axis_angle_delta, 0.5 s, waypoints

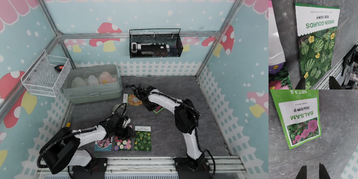R 357 -120 100, 30 -47 -83, 42 -71 56, 17. L 155 47 49, -2 -73 -68, 0 -68 73, 32. Camera -119 43 881, 63 0 -78, 0 -100 0

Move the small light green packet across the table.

right position: 2.0 4.6 -4.8; rotation: -0.81 -0.45 0.38 15.2; gripper: 1.6
left position: 0.0 0.0 0.0; gripper: 3.3
